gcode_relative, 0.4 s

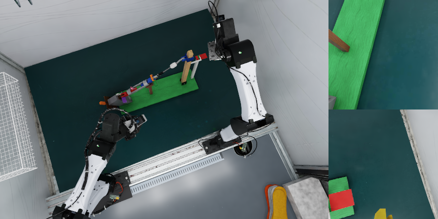R 358 -352 337, 51 -28 -81, -25 -95 17, 16. L 222 67 157, 30 -68 -67, -95 -19 -24, 41. Camera 9 12 1093, 23 -8 -97, -34 -94 0

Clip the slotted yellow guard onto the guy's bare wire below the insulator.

T1 G91 G1 X-44.1 Y15.0 Z-3.9 A4.1 B-1.7 C-3.7 S0.0
T2 G91 G1 X-0.3 Y-0.2 Z-0.1 A0.0 B-0.1 C0.1 S40.8
